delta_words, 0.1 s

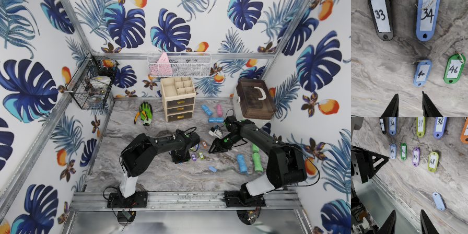R 209 765 352, -61 77 -17, 73 63 25, 33. L 24 849 330, -8 100 -4, 97 8 22, 33. Camera 892, 0 79 62, 100 0 0

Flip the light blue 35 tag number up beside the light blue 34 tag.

R right 9 down 29 near 24 tipaway 13 ccw 18 tipright 20 close 1 L left 43 up 25 away 3 tipright 1 close 1
